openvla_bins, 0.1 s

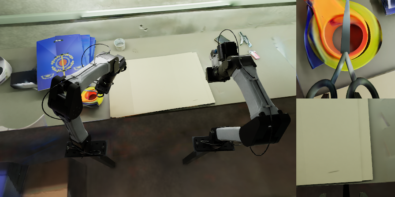R 312 -104 844, -4 9 100, 100 -8 5, 34. L -250 -42 894, -46 42 79, 18 -82 54, 25. Camera 902, 0 -46 -89

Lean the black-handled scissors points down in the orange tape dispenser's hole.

128 128 128 128 128 128 92 128 128 127 128 128 128 53
